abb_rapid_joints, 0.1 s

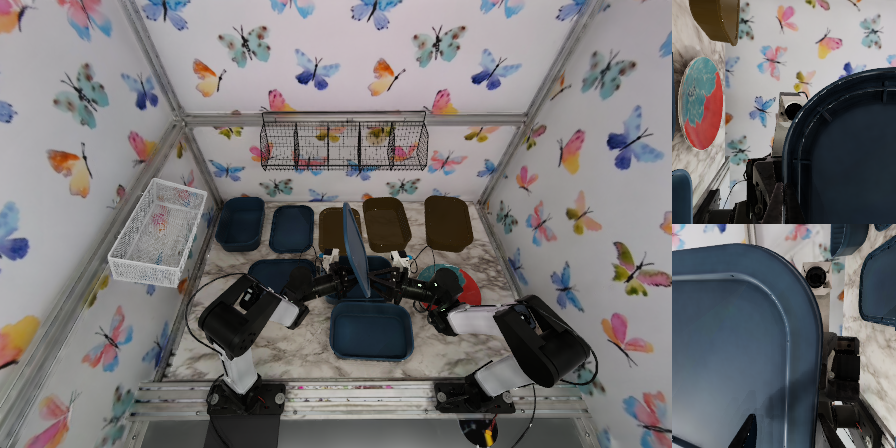R joints 27 88 23 70 -50 96, 256 -32 209, 24 97 5, -4 6 -100, 37. L joints -34 103 31 77 39 -99, 286 -12 190, 29 -96 6, 6 8 100, 2. Camera -122 67 906, 64 0 -77, -1 -100 0
T_ROB_R: MoveAbsJ [27.1,88.2,22.8,69.8,-50.0,96.3], vmax, fine, tool0;
T_ROB_R: g_MoveTo 37.2;
T_ROB_L: MoveAbsJ [-33.8,102.8,30.5,77.5,39.1,-98.6], vmax, fine, tool0;
T_ROB_L: g_MoveTo 2.0;

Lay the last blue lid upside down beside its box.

T_ROB_R: MoveAbsJ [24.3,85.6,21.3,65.0,-51.4,94.5], vmax, fine, tool0;
T_ROB_R: g_MoveTo 38.0;
T_ROB_L: MoveAbsJ [-33.3,101.8,29.4,78.5,39.2,-98.8], vmax, fine, tool0;
T_ROB_L: g_MoveTo 0.0;
